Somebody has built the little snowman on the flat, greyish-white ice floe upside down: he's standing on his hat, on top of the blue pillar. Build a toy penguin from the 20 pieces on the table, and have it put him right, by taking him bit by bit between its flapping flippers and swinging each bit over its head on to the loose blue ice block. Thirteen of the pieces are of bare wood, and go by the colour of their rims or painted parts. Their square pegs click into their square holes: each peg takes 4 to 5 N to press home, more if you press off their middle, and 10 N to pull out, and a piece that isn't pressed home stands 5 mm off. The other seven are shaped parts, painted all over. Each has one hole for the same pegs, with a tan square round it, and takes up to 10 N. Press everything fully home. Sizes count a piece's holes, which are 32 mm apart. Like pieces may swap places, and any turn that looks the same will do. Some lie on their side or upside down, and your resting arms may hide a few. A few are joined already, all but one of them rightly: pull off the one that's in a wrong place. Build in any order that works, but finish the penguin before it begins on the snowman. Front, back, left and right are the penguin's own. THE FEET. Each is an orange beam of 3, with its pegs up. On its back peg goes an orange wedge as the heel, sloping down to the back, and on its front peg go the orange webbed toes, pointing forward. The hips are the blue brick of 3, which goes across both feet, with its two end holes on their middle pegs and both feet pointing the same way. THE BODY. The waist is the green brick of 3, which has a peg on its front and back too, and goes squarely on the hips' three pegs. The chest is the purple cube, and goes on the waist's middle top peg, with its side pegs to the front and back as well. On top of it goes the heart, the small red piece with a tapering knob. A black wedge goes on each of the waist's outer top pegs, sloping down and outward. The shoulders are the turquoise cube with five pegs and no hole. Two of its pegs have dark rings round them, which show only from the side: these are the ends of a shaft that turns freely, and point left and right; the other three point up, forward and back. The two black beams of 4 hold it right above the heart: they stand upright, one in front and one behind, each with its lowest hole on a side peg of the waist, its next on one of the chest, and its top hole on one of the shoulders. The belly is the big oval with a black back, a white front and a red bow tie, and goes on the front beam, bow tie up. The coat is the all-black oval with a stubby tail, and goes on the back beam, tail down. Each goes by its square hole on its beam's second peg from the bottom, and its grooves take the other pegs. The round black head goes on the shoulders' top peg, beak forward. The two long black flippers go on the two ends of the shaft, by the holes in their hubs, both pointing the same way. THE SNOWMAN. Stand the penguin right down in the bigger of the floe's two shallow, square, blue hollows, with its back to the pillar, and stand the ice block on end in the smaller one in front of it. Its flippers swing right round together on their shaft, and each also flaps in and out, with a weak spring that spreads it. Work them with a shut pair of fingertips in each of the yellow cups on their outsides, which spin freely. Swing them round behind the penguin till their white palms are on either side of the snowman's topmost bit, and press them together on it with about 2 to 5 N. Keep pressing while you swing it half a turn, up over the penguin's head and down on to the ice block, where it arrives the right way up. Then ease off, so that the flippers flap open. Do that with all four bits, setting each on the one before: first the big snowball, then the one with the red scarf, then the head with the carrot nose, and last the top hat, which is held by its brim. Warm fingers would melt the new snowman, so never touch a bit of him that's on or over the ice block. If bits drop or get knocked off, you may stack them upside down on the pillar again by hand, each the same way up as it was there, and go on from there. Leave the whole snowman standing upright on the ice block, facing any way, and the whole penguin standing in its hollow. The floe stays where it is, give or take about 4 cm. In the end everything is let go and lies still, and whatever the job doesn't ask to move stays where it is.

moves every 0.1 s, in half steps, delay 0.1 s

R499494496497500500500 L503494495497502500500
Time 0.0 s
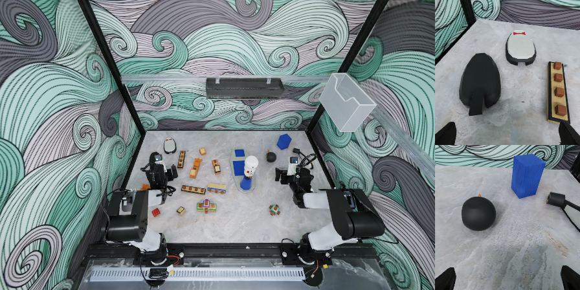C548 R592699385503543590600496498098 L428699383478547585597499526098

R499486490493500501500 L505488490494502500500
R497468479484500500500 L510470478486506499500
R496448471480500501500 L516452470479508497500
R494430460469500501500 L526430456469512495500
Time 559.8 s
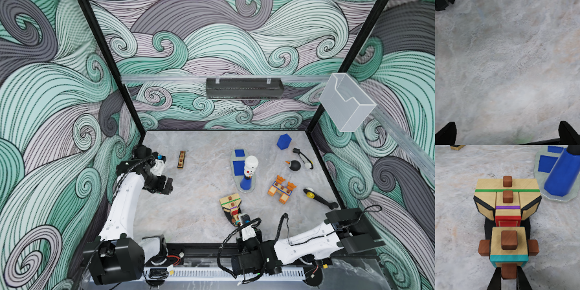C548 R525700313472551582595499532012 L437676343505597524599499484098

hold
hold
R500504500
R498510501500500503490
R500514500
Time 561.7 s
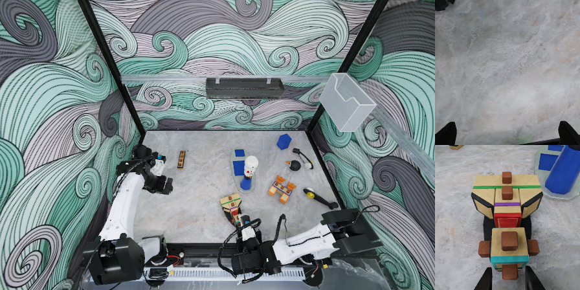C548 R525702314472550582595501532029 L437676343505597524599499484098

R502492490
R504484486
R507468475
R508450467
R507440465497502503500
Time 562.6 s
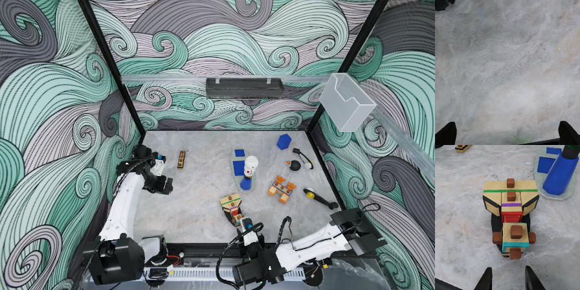C548 R525695307472552581595501532029 L437676343505597524599499484098

R509480508463522487493
R510488512456526485492
R511496506452524481495
R511500501449522481493
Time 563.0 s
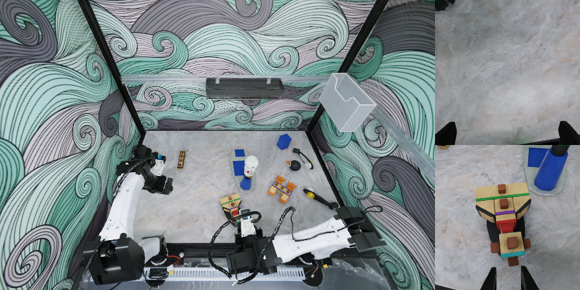C548 R524689311484563576598502519020 L437676343505597524599499484098

R510504499447522482495
R511504498446520486493
R510502494444520487500
R509498492444518490500
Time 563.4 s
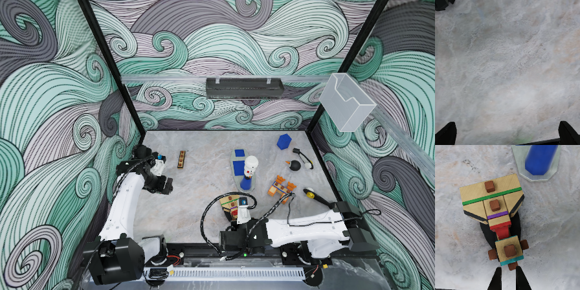C548 R524688314496579561600501505010 L437676343505597524599499484098

R505496490442518492500
R505496490444518496492
R505496488442518497492
R503494485443516502500
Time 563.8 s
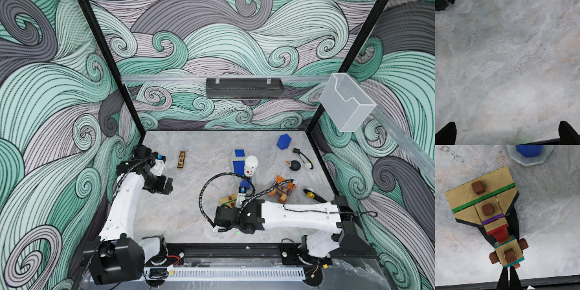C548 R523687318503591541600501491000 L437676343505597524599499484098

R500492484443516504500
R498490483446516507500
R496488483447516509500
R496498477456510507500
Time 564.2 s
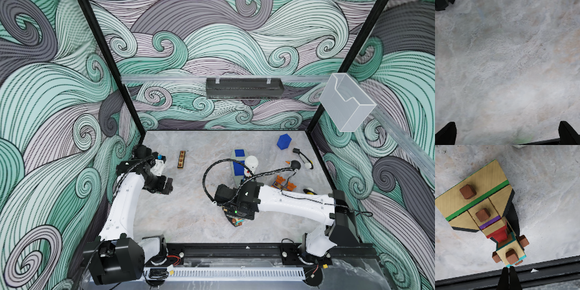C548 R523686321503598519598501479000 L437676343505597524599499484098

R496506474466506506500
R498512473473502502500
R497510476479500503500
R500514479484500500500
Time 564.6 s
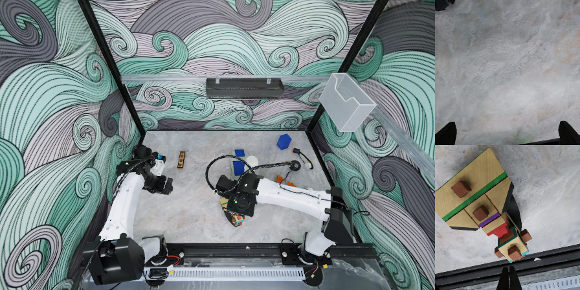C548 R522687321501600507597501475000 L437676343505597524599499484098

R501516480487500500500
R500518482487500500500
R498516483489500502500
R495510485491500502500
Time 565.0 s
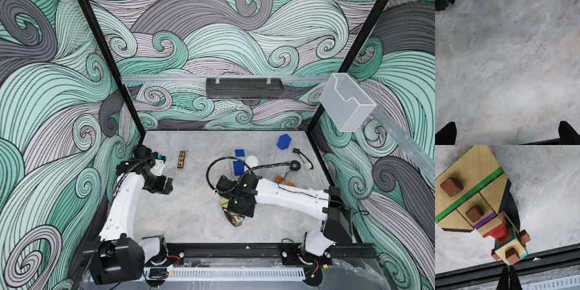C548 R523689320502600505597500474000 L437676343505597524599499484098

R497506487491500502500
R497502487491500502500
R498502486490500501500
R500502484490500501500
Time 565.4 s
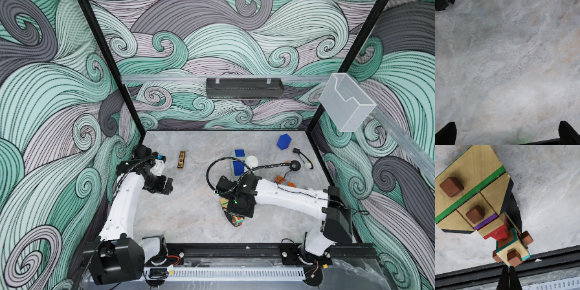C548 R522690320501600505597500474000 L437676343505597524599499484098

R500502484490500501500
R501502486492500499500
R501502486492500499500
R501502486492500499500
R501502486492500499500
R501502486492500499500
R501502486492500499500
R501500489493500498500
R503500492
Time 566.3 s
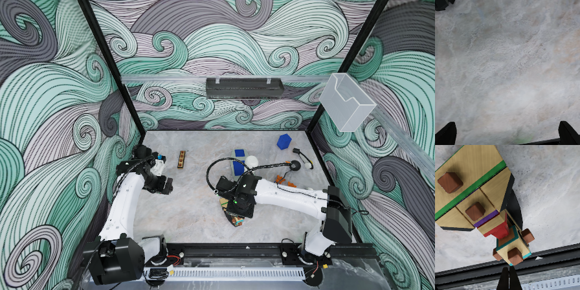C548 R522690319500600502597500474000 L437676343505597524599499484098

R503498495
R503496495
R503496495
R502496496
R502496496
R502496496
R502496496
R502496496
R502496496
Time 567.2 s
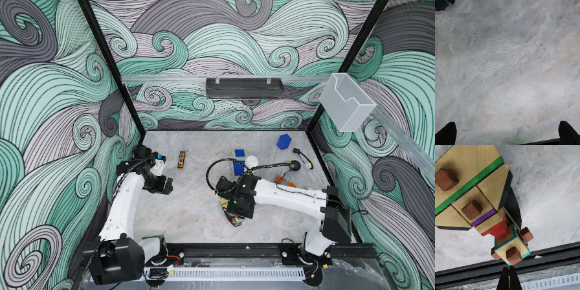C548 R522690319501600501597499474000 L437676343505597524599499484098

R500496497
hold
R497496500
R497496503
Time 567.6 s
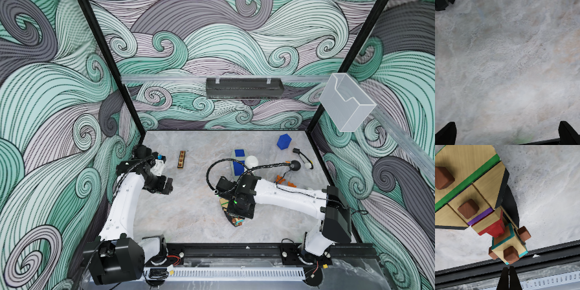C548 R523690318502600500597498474000 L437676343505597524599499484098

R498502501
R498510501
R498516501500498503500
R498522501
R502526499497500500500
R503526500499500498500
R507530499498500494500
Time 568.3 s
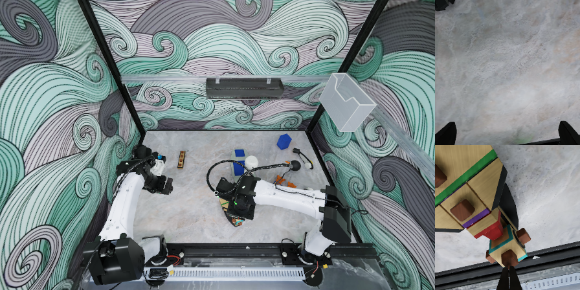C548 R523693318502600499597498474000 L437676343505597524599499484098

R513536497495500491500
R516538497495500488500
R519544494494500487500
R522540494495500485500
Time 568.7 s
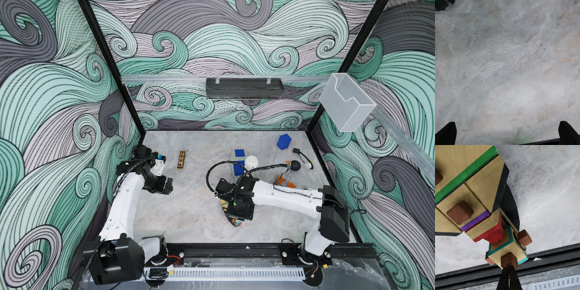C548 R523694318503600499597497474000 L437676343505597524599499484098

R522534494495500485500
R522534494495500485500
R522534494497500487500
R522534494498500489500
R522534494496500490500
R522534494496500490500
R522534494494500490500
R522534494492500488500
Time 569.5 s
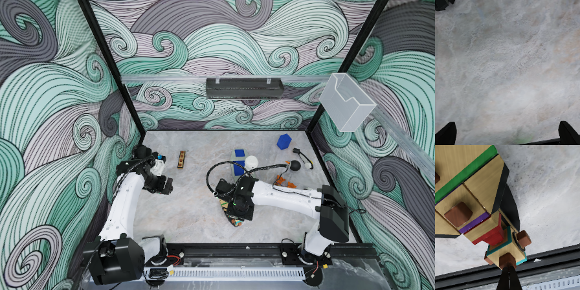C548 R523695318503600499597497474000 L437676343505597524599499484098

R522534494494500487500
R522534494494500487500
R522534494497500487500
R520528496498500489500
R516522497498500491500
R510510499500500497500
R503498503503500500500
R501484504503500503500
R498470504504500505500
R498464504
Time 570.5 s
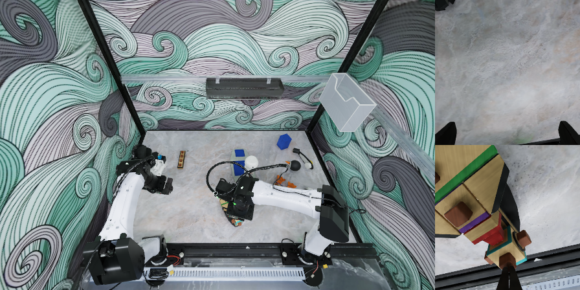C548 R523695318503600498597497474000 L437676343505597524599499484098

R498458504504500505500
R503468503
R504476502
R505484503
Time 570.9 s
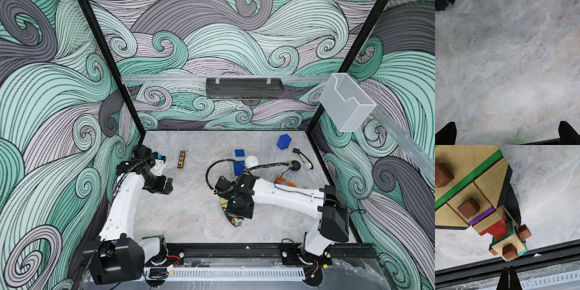C548 R522691318502600498597498474000 L437676343505597524599499484098

R503484503
R501484504504500505500
R501484504504500505500
R501484504504500505500
R500484506504500505500
R500484506504500505500
R500484506504500505500
R500484506504500505500
R500484506504500505500
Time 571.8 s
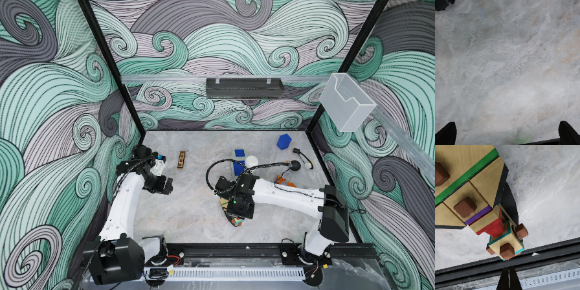C548 R523691318503600498597497474000 L437676343505597524599499484098

R498488504504500505500
R500492503
R500494503
R500494503
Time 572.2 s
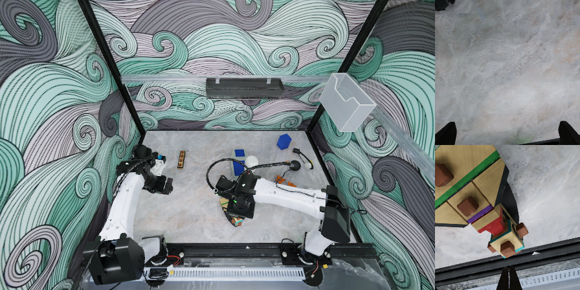C548 R523690318502600498597498474000 L437676343505597524599499484098

R500494503
R500494503
R500494503
hold
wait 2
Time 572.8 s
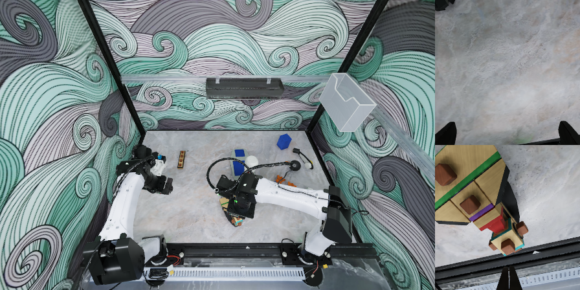C548 R523689318501600499597499474000 L437676343505597524599499484098

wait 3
L501502510
L504506520498498501500
L507516547498496501493
L508520573498494501493
L504510565503494500495
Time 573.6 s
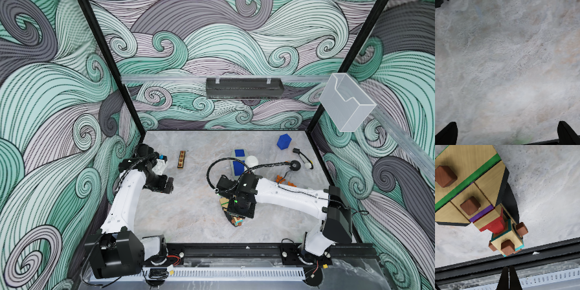C548 R523689318501600500597499474000 L437678345505598520599498485094

L503508574504492502490
L506508580505490503491
L510516594504490502495
L508522598503490503491
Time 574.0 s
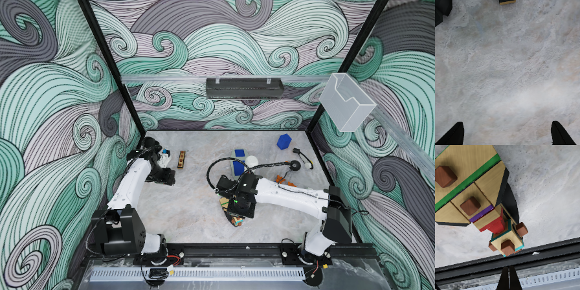C548 R523689318501600500597499474000 L438682356505598518599498487083

L507522597503490503491
L508520598504490502495
L506512571504492502500
L506514569503492500490
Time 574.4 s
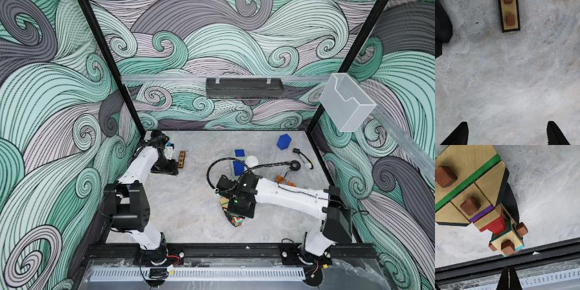C548 R523689318501600500597499474000 L440687369504599516600498490075

L509516574501492502490
L512522590500492503495
L509520566500494503500
L508520562500492503491
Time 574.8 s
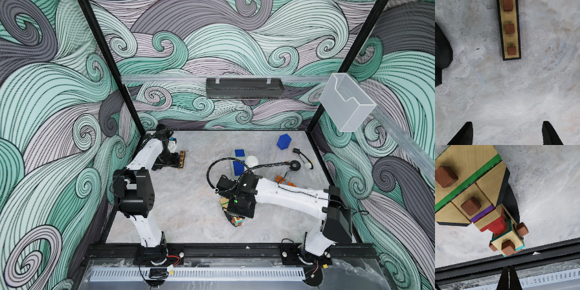C548 R523689318501600500597499474000 L442690381504599516600497493066

L507518566497492503491
L510522584497490503495
L509524556494492502500
L508528546493492504500
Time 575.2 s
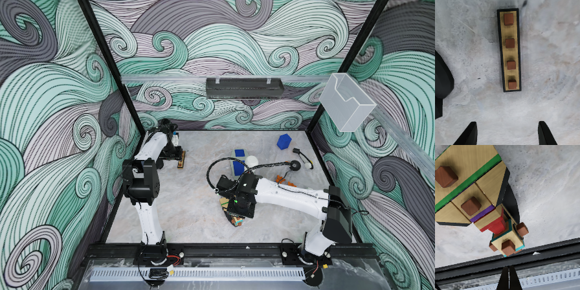C548 R523689318501600500597499474000 L443693394503598517600498496057

L508524540493494504500
L509524553494494502500
L508524540494494502500
L504528523491496502500
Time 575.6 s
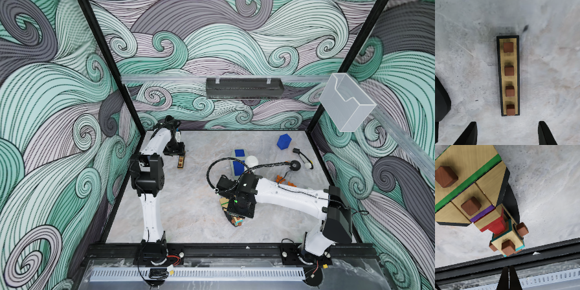C548 R523689318501600500597499474000 L444696403502599517600498499057

L505528512493496504500
L504530510493496504500
L505528509494498502500
L504524507
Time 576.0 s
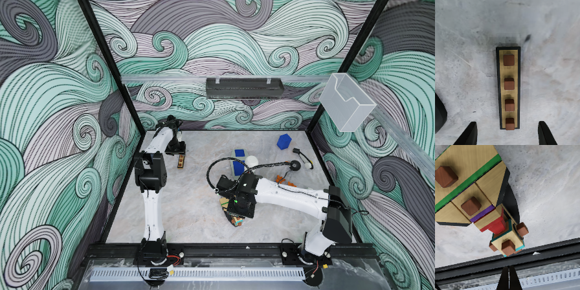C548 R523689318501600500597499474000 L444699406502599515600498500057

L504524505
L502522506
L502526506
L504528505
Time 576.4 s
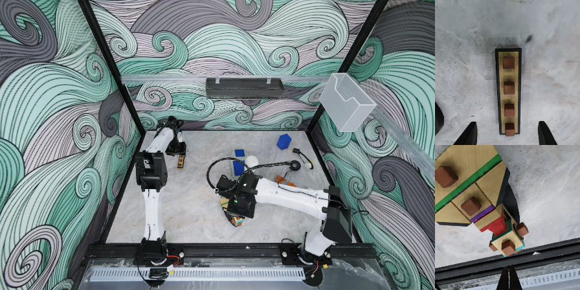C548 R523689318501600500597499474000 L444701406502599513600498500057

L504524505
L503520503
L503518500
L503518500
